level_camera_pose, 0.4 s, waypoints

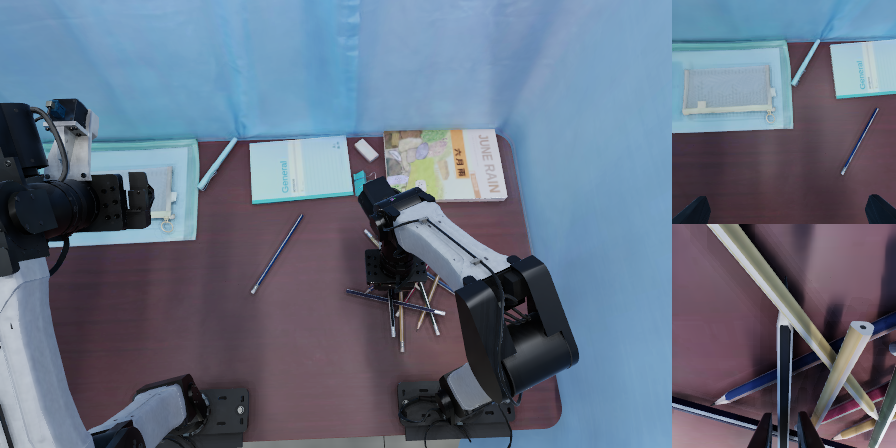R 111 839 193, 1 97 -23, 100 0 3, 18. L -289 553 248, 0 87 50, 100 -1 3, 95. Camera 867, 1 93 36, 100 -1 0
R528710298501597477600500503018 L428638312500587550600499503095

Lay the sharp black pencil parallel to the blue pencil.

R528710298501597477600500502000
